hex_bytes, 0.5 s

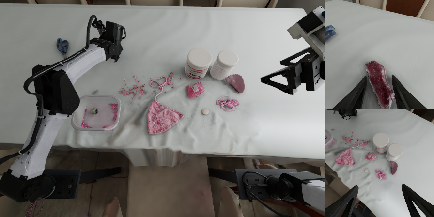R 300 294 225, -38 78 49, 80 1 60, 88. L -299 538 581, -45 54 71, 85 1 53, 52. Camera 554, -1 93 37, 100 1 0

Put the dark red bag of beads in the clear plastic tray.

8008008008008008000957FA7FE803807804803FFF
